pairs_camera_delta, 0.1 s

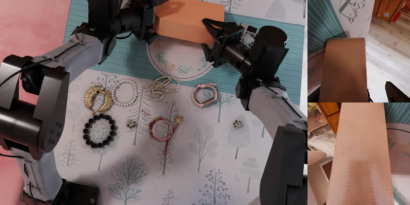R 130 -186 706, -62 -65 45, -10 63 77, 46. L 30 -237 721, 85 -32 43, 13 -65 -75, 86. Camera 751, 0 -15 -99

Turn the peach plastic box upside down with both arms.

R: position x=-2 y=+1 z=-1 rotation rx=-0.1 ry=-0.6 rz=-0.3 grip=-5 | L: position x=-8 y=+2 z=+12 rotation rx=-1.3 ry=-1.4 rz=-2.1 grip=+1
